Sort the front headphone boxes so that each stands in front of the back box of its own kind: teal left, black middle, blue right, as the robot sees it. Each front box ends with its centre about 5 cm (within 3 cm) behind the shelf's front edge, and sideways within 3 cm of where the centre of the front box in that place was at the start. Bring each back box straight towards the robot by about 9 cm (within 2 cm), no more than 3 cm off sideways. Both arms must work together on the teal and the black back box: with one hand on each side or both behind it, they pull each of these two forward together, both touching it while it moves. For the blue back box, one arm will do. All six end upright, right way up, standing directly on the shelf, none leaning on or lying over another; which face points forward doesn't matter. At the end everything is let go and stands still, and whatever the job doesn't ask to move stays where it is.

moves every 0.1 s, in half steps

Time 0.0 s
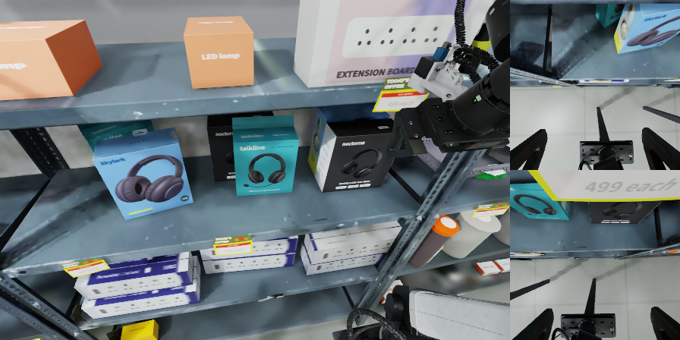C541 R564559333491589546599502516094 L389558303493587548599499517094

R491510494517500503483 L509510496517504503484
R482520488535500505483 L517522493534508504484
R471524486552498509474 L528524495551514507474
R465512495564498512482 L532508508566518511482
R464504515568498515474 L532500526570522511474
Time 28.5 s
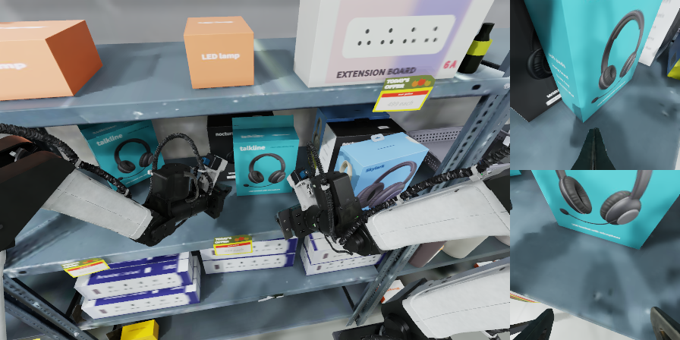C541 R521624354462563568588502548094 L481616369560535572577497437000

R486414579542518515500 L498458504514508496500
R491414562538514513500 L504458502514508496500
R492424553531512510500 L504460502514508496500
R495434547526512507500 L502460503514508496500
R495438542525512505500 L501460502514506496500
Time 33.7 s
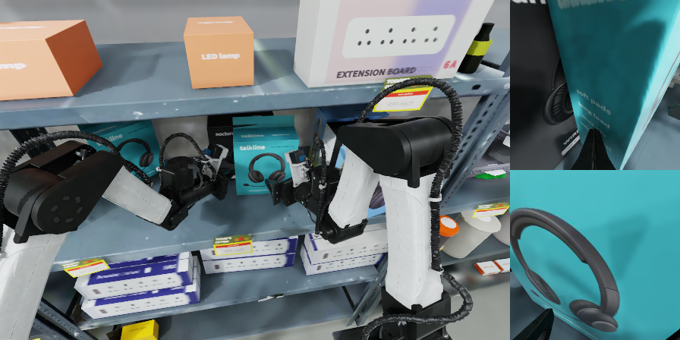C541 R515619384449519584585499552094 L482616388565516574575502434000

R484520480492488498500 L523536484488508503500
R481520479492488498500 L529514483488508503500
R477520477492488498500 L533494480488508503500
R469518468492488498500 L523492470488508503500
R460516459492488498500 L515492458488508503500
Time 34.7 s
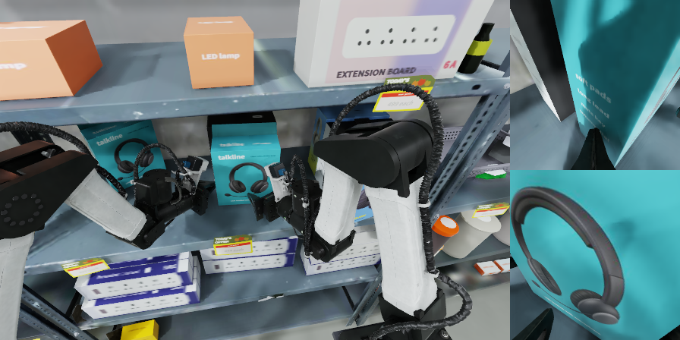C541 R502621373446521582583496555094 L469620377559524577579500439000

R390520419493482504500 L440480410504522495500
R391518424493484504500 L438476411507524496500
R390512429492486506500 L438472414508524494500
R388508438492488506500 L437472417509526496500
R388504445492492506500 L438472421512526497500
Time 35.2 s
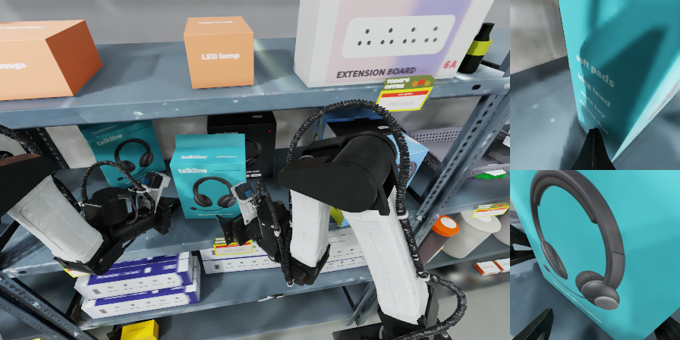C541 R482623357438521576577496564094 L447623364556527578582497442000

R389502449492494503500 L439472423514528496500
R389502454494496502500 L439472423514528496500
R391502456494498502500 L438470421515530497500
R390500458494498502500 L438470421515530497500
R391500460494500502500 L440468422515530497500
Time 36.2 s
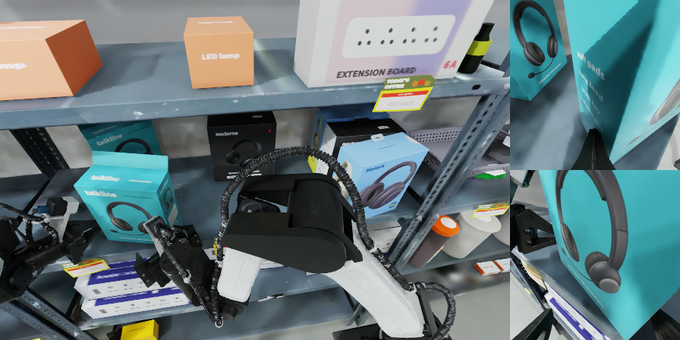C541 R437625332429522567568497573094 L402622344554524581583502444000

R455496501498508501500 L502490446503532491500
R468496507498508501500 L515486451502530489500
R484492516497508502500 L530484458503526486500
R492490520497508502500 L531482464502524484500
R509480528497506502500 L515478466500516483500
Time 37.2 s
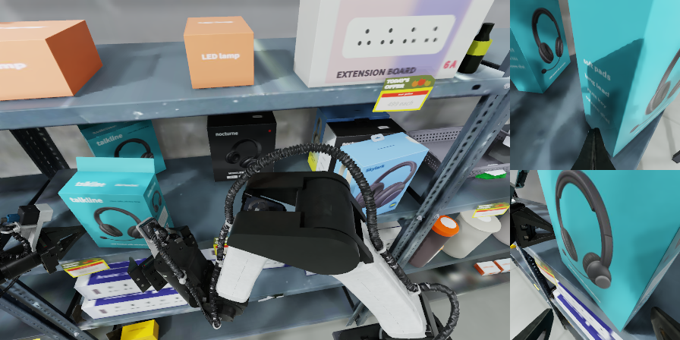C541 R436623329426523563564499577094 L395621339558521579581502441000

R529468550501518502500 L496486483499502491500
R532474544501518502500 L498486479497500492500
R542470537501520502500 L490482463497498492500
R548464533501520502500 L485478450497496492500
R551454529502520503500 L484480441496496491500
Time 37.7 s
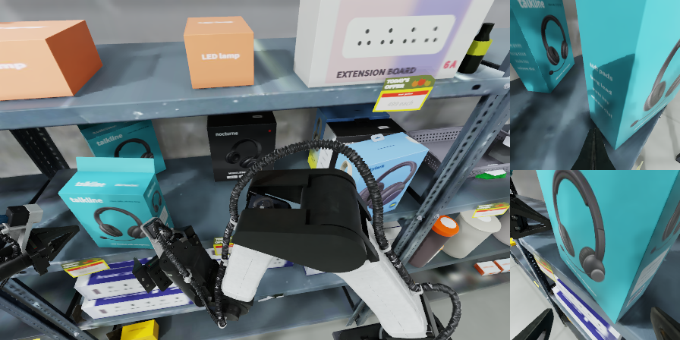C541 R439623328426525562564498577094 L391618337555521581582504443000

R549448527502520506500 L492486438497498488500
R547450524502520506500 L498490443496500486500
R546454522502520506500 L498488451496500486500
R546456525502522506500 L495482457498502487500
R547456526502522506500 L495480460498502487500
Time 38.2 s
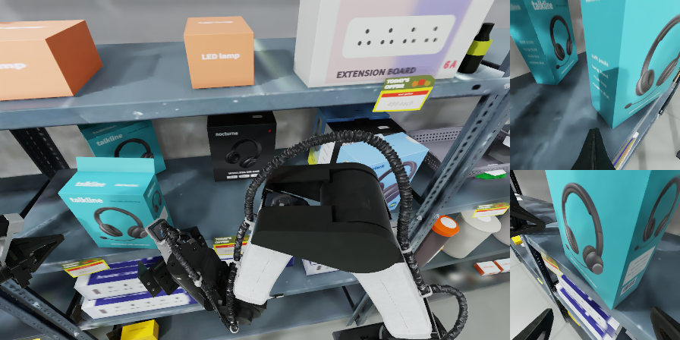C541 R443620325425526561562498578094 L387617330553522582583506444000

R548456528502524506500 L497478463499502484500
R549456530503526508500 L502480467498504482500
R549458530503526508500 L504482471495504482500
R549458530503526508500 L502482474493504478500
R542458537501526509500 L509488474492502477500
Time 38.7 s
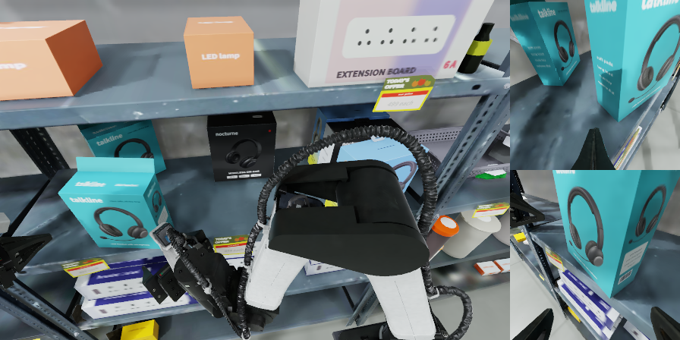C541 R447619321424526560561497579094 L383615329555523580581510442000

R535458541502526511500 L515490476493500476500
R530462545501526509500 L519492475493498476500
R530468545501526509500 L514492478493498476500
R530468545501526509500 L513492479493496476500
R530468545501526509500 L509490482493496476500
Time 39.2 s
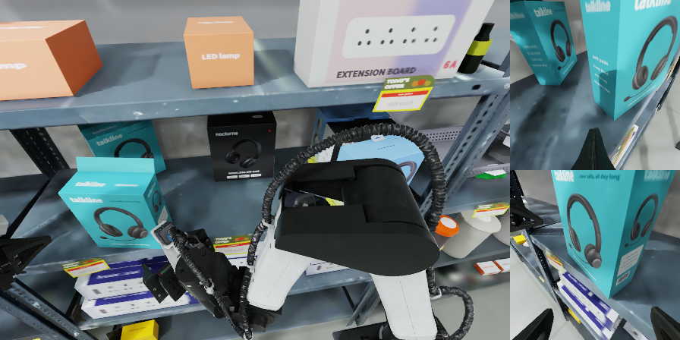C541 R448617321425525561562497578094 L384615328556523579580509441000

R528472541502524506500 L510488486494496477500
R521482532502520503500 L512492489494498480500
R518496527502514499500 L512494492494500484500
R512506518501510497500 L509498492495500489500
R508508509 L504500495496500493500
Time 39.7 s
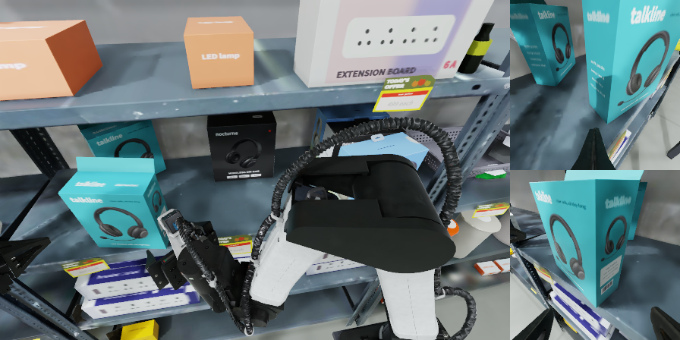C541 R451612326430521568570500572094 L385613326557519580581500442000

R503508501
R501510497
R499508498
R498506497
R498506497
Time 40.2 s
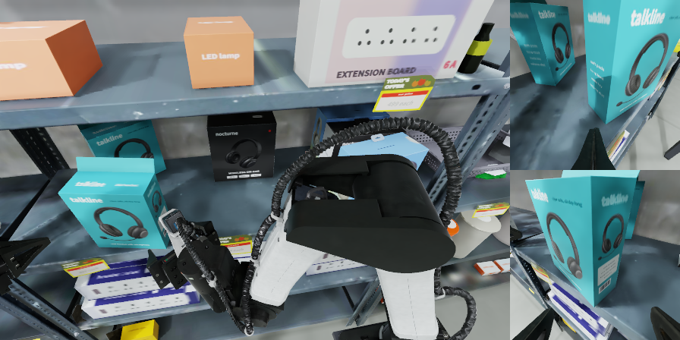C541 R451613326431522569570499571094 L385613326557519580581499442000

R498504497
R498504497
R498504497
R498502497
hold
hold
R499504498
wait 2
R508498512499494498500 L498498501497496502500
R517492525498490497500 L494496502495490503500
R526486538498486497500 L493492504494486506500
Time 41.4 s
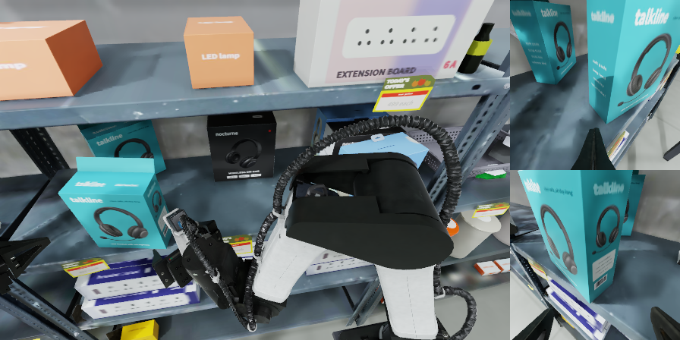C541 R453615328431524568570499572094 L385614326557519580582498443000

R525472541500484500500 L492488506494484509500
R518466538502480503500 L486488514495482511500
R515470533504478502500 L483492518492482510500
R513476534504476502500 L482494524491480508500
R512472535504476502500 L483490528492478510500
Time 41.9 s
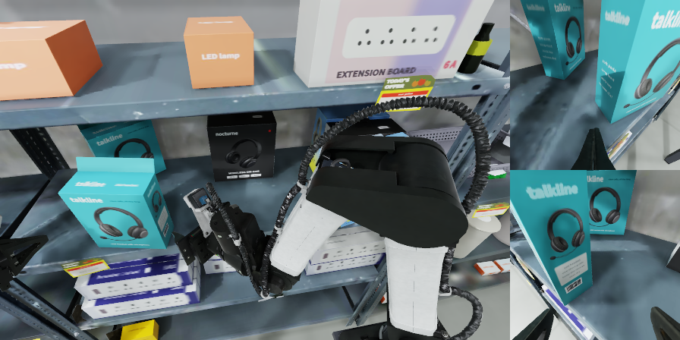C541 R460614339427527563565500576094 L383613327548525584588495452000

R507468539505476504500 L483488533495476511500
R505466540506476506500 L481486537496474512500
R501472548506476506500 L478484546499470513500
R498472554508476504500 L474480551499468513500
R484472569509474506500 L472478562503462512500
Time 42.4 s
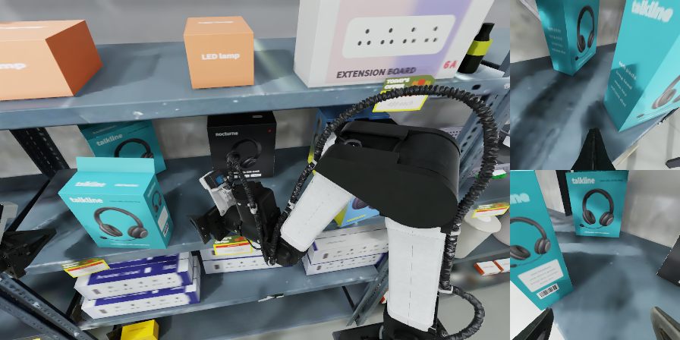C541 R465613351422527557560502580094 L383614333537531587593492463000

R471474579509472506500 L466474571506460513500
R452488583508472504500 L464474579509458513500
R442500582507472503500 L462478583511458509500
R421506572506476501500 L461480582511462509500
R409508569506480501500 L457472582514466510500
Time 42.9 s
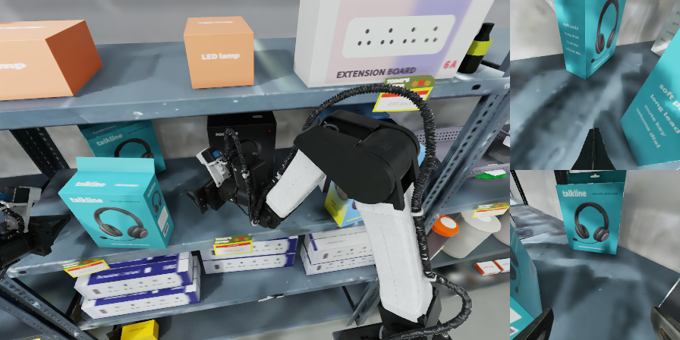C541 R456611370416522550551502586094 L383617346524536590597492478000

R388510566506488501500 L455462583518472512500
R374512568506494501500 L458460581521478513500
R374518570506502501500 L468468577519484511500
R376526567503506501500 L475470577518488509500
R402530561502510499500 L480470574518492509500
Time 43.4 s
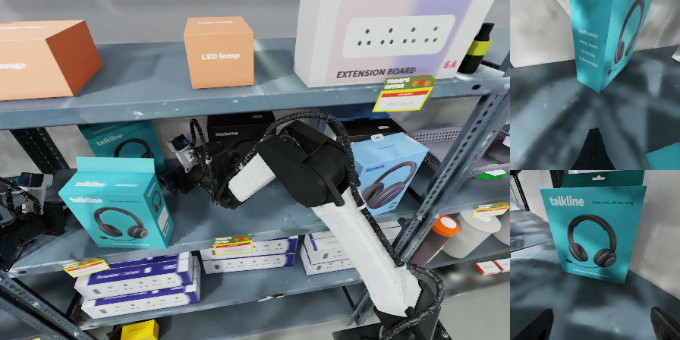C541 R432613385414517548549500587094 L380618359519535592598494483000

R430532561501512497500 L481470568518494509500
R466526542498510497500 L482468548518494509500
R483516526499508498500 L485466532517492510500
R493510512 L487462521516492509500
R495502511 L489460519516492509500
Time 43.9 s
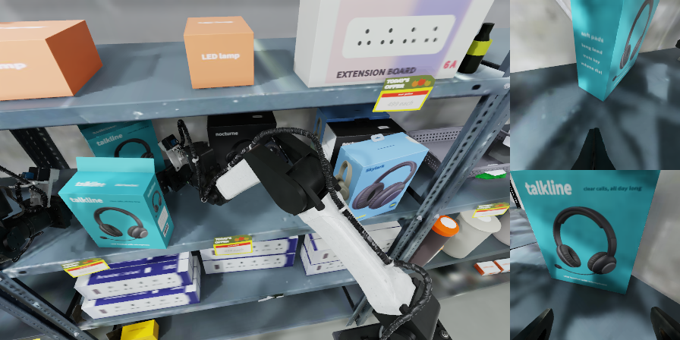C541 R427616390416519551552500585094 L379619363519535592598494482000

R492502510 L488460518517492508500
R492500510 L486460519517492508500
R494502506 L488462518516494509500
R497502502 L490468514514494507500
L492474510512496507500
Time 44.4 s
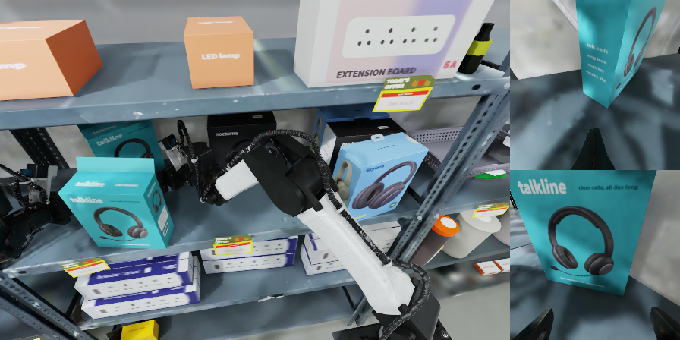C541 R426617392417518553553500585094 L378616365515531594599497485000

L496480505508498504500
R496498498 L498490501
R496498498 L500494500
R498500497
hold
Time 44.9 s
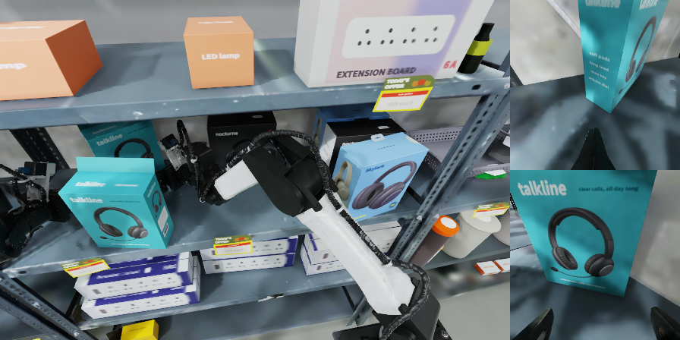C541 R426616392417518553554500584094 L377615366514529595599499486000

hold
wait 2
R491502518500502500500 L505506525501506502500
R479504536499504498500 L507514550501512502500
R464516553500502500500 L511528574500516500500
R459534564500500500500 L517558575495520496500
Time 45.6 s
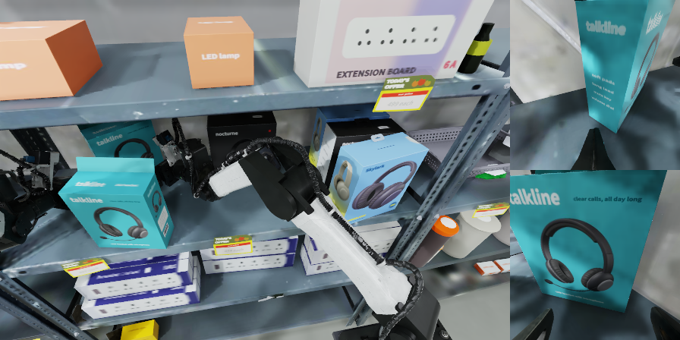C541 R420615397416513553554499584094 L377611376517524596598502482000

R463546559498494501500 L521572556491518494500
R465554548496488498500 L521570542493518493500
R476544536495486496500 L521560527494516494500
R481528529496482498500 L518552519497514495500
R485516513495486496500 L527544518497512495500
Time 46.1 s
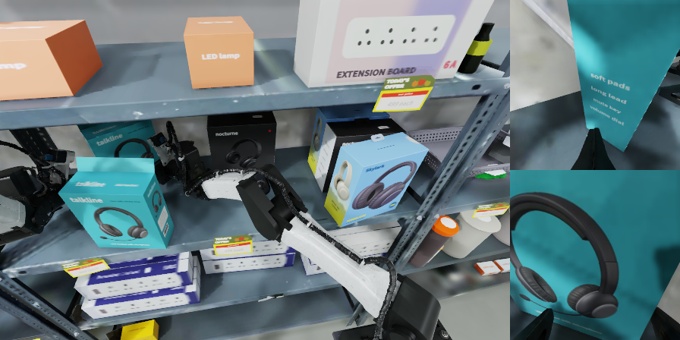C541 R411621404414509550550499587094 L378618384523524594597501476000

R485512496495488496500 L533536521497510495500
R481520479493492493500 L538530518495508496500
R476518468496494493500 L537530511495506496500
R472514461498494497500 L528534505495502496500
R465512451498494497500 L524534503495500496500
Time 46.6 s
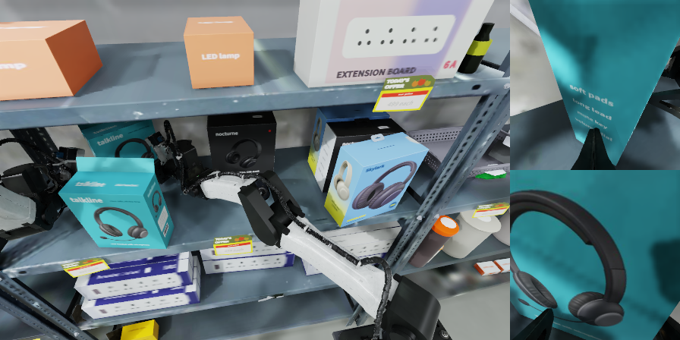C541 R410621404414511550550499587094 L383618387525524594596501474000

R458512441498492497500 L529534504495502496500
R450512430498490497500 L536534503495504496500
R453512430496488498500 L536534500495506496500
R454512432496484498500 L537534497495508496500
R456512431496480498500 L537534497495510496500
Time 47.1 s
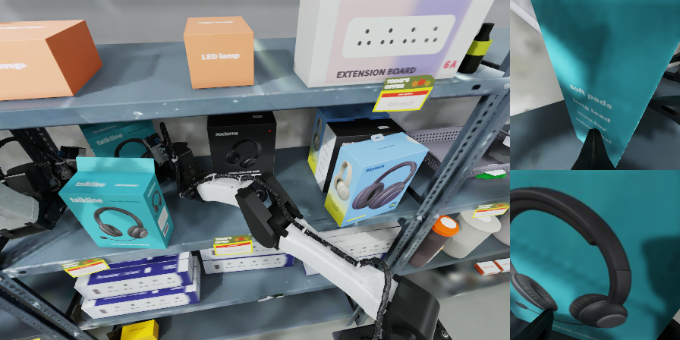C541 R409621404417511555555499583094 L382618388522524595597502477000

R456512431496478498500 L538534496495510496500
R456512431496478498500 L538534496495512496500
R457512433496478498500 L538534496495512496500
R458512434496478498500 L537534494494512494500
R459510436495478496500 L537534494494512494500
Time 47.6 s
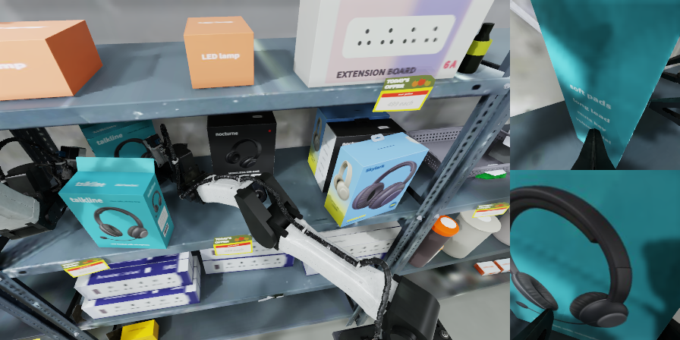C541 R409621404417510556556499583094 L382618389521523595597502478000

R458510437495478496500 L539534493494512494500
R458510437494478494500 L539534493494512494500
R458510437494478494500 L539534493494512494500
R458488437494478494500 L539526493494512494500
R459466439494478494500 L539518493492512496500
R462462429494478494500 L539510486494512494500
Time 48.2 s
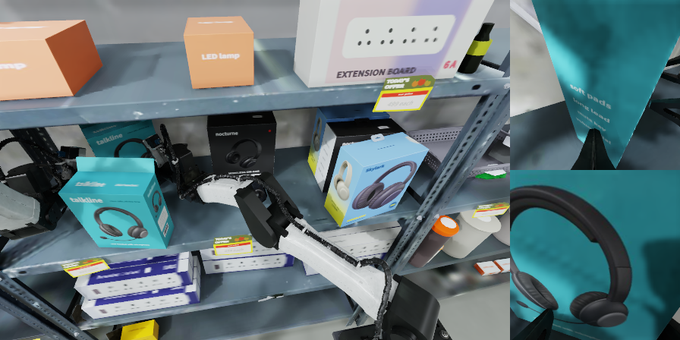C541 R409621404418510556556499583094 L382618389521523595598502478000

R463456424494476494500 L540502480496512493500
R468458406495474496500 L541500465497514495500
R472458394499474498500 L541498450498514494500
R474458383500472500500 L540498444501514494500
R473456378502470503500 L536496442501516494500
